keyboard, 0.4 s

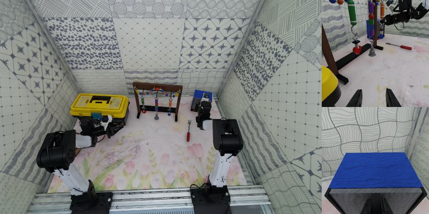R 312 734 663, 24 24 94, 97 0 -25, 12. L -239 737 466, 90 9 42, 43 -1 -90, 31. Camera 876, 1 77 64, 100 -2 0

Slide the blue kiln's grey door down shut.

R> f2 z14
